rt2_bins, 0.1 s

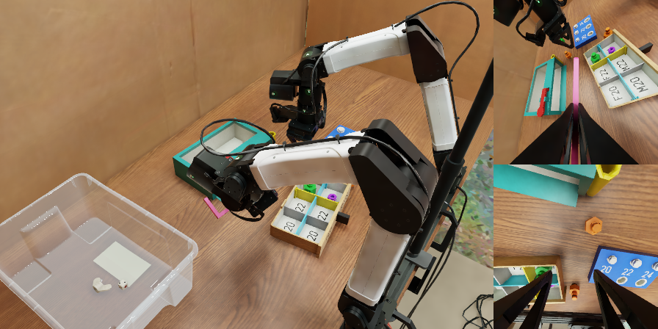R 350 -112 98, -2 -3 -100, 15 -99 2, 58. L 314 146 164, 25 -77 -59, -85 12 -51, 8. Camera -44 666 779, 46 -60 -66, -79 -61 0

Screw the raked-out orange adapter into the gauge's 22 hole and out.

0 136 124 124 127 128 128 76 128 128 128 128 128 128 255
